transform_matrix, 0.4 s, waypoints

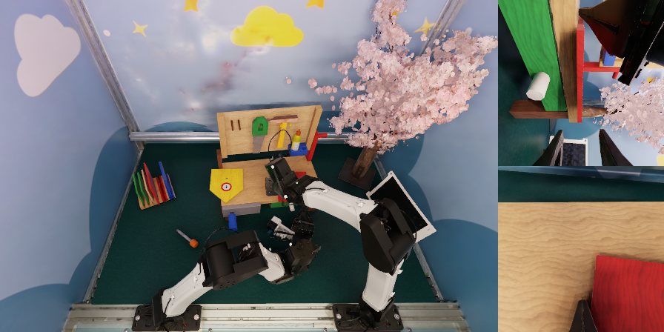R 418 -42 139, 68 11 -73, 13 -99 -3, 0. L 295 -130 130, 98 -21 0, 0 1 100, 36. Camera -124 68 897, 63 -1 -77, -1 -100 1
right matrix: 0.726 0.131 0.675 0.418 0.072 -0.991 0.114 -0.042 0.684 -0.034 -0.729 0.139; gripper: 0.000
left matrix: 0.206 -0.001 0.979 0.295 0.978 0.009 -0.206 -0.130 -0.009 1.000 0.002 0.130; gripper: 0.036

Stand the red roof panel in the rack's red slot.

right matrix: 0.750 0.117 0.651 0.408 0.087 -0.993 0.078 -0.057 0.655 -0.002 -0.755 0.133
left matrix: 0.207 0.001 0.978 0.295 0.978 0.008 -0.207 -0.130 -0.008 1.000 0.000 0.130
